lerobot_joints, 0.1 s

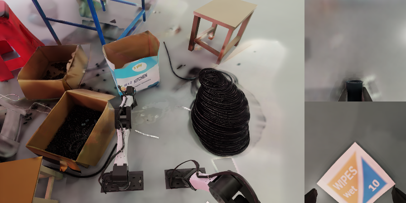R joints -146 109 32 -4 11 42, -233 -294 98, -24 5 -97, 15 99 1, 92. L joints -2 176 143 -40 -6 -18, 598 173 15, 31 11 -94, 30 -95 -1, 16. Camera -149 1 1165, 56 -1 -83, -5 -100 -2
{"right_j1.pos": -145.9, "right_j2.pos": 108.6, "right_j3.pos": 32.3, "right_j4.pos": -4.4, "right_j5.pos": 10.6, "right_j6.pos": 41.9, "right_grip.pos": 100, "left_j1.pos": -1.7, "left_j2.pos": 176.0, "left_j3.pos": 143.4, "left_j4.pos": -39.8, "left_j5.pos": -6.1, "left_j6.pos": -18.0, "left_grip.pos": 18}

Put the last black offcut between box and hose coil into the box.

{"right_j1.pos": -146.3, "right_j2.pos": 111.1, "right_j3.pos": 31.5, "right_j4.pos": 0.3, "right_j5.pos": 11.4, "right_j6.pos": 41.2, "right_grip.pos": 100, "left_j1.pos": -1.6, "left_j2.pos": 173.7, "left_j3.pos": 141.6, "left_j4.pos": -40.2, "left_j5.pos": -5.7, "left_j6.pos": -18.0, "left_grip.pos": 13}
